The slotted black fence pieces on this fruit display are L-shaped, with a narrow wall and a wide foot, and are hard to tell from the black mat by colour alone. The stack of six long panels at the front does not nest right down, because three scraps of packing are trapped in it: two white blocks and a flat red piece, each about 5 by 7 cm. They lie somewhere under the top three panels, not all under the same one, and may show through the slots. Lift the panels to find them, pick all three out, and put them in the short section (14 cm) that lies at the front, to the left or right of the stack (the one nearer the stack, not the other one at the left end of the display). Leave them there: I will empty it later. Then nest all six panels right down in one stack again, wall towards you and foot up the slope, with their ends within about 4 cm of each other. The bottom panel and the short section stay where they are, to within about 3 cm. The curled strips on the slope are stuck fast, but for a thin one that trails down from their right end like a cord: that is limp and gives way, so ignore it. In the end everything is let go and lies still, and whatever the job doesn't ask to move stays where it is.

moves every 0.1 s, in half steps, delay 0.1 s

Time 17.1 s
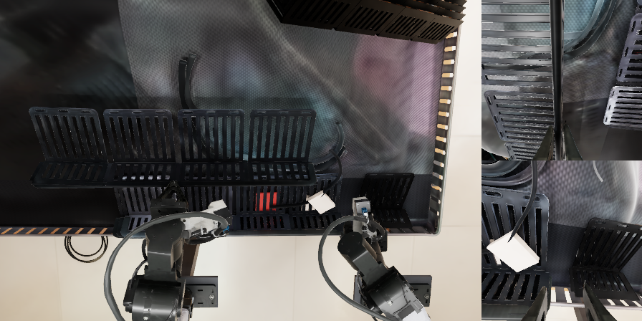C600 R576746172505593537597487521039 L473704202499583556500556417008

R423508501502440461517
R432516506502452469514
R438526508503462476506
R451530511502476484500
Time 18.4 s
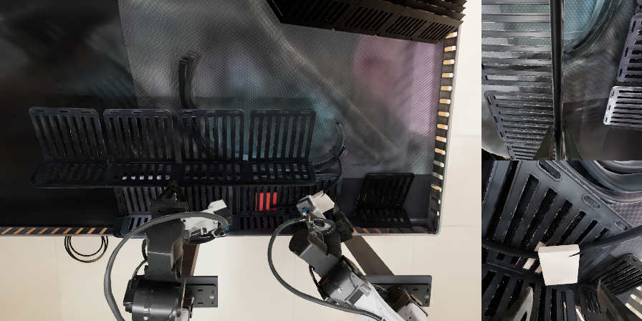C600 R560753173511591539578468553065 L473704202499583556500556417008

R496500501
hold
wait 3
R505514504
R508528508
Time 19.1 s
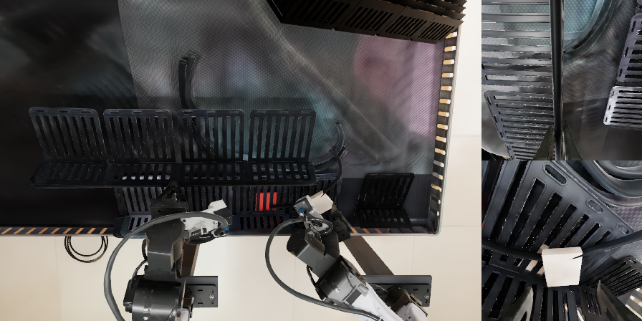C600 R559753174511591540578467554065 L473704202499583556500556417008

R513542512
R522556510494502492500
R521554508494502492500
R521546508493502494500
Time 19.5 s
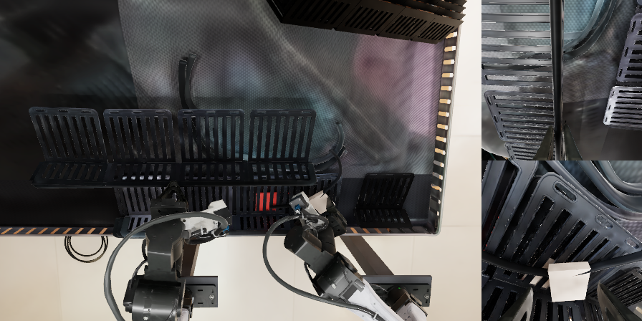C600 R556756177507590543578468554065 L473704202499583556500556417008

R523538498492502492500
R525536492490502491500
R525534490490502491500
R525534490490502491500
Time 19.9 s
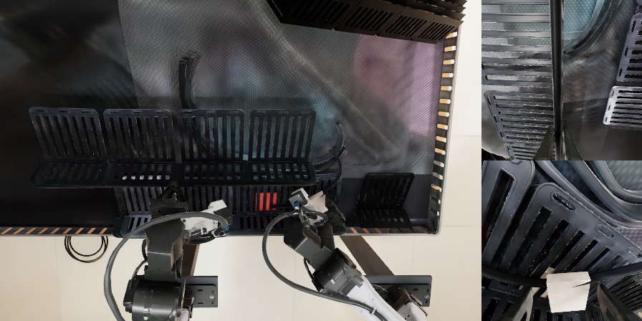C600 R556757178507590544578468553065 L473704202499583556500556417008

R525534490490502491500
R525534490490502491500
R524532490490502491500
R518528486491500493500
R514524487493500494500
R510522486493500494500
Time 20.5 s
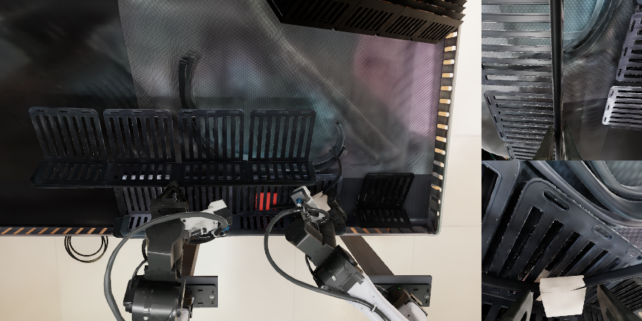C600 R557759179508590544579468552065 L473704202499583556500556417008

R508522486493498494500
R508520486493498494500
R510520486493498494500
R510520486493498494500
R510520486493498494500
R509520484493498494500
R508520486493498494500
R510520486493498494500
R510520486493498494500
R508520486489502495500
R508518486487508494500
R506516487483512495500
R503512488482516499500
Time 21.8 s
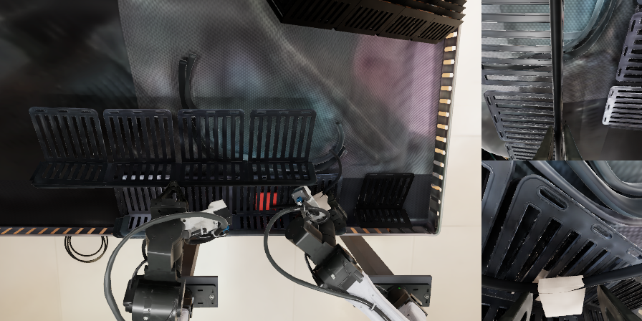C600 R558759179510590542580468551065 L473704202499583556500556417008

R498508491481518501500
R493504494482520503500
R488498497486520506500
R485494502487522509500
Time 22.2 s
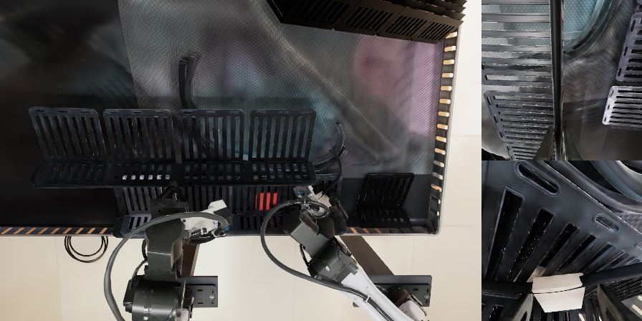C600 R560760178517593532581468549065 L473704202499583556500556417008

R484496506490520512500
R483498510494518513500
R483498508499514512500
R483498508501510511500
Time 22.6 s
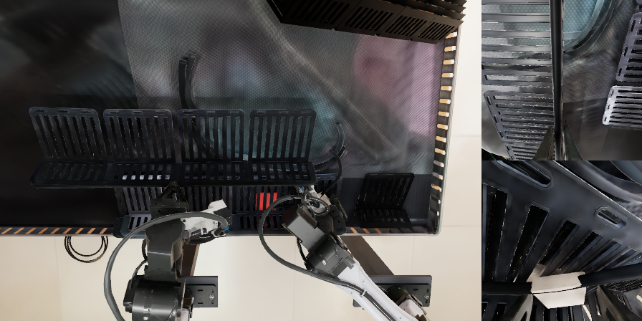C600 R560761177520595525584471546065 L473704202499583556500556417008

R485496508501508511500
R485496508502508509500
R485496508502508509500
R485496510502508509500
R485496508502508509500
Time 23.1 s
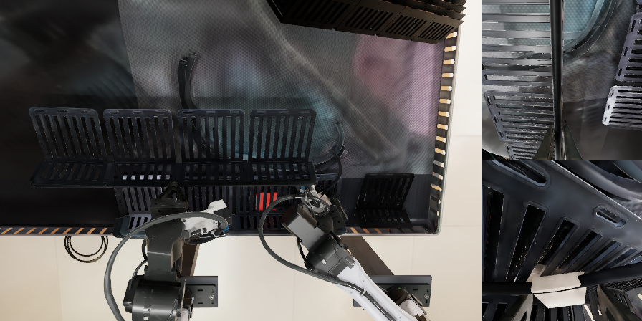C600 R560761176520595524585471545065 L473704202499583556500556417008

R485496508502506509500
R485496508502506509500
R485496510502506509500
R485496510502506509500
R485496510502506509500
R485496510502506509500
R488500505502506509500
R491504502502506509500
R493504502502506507460
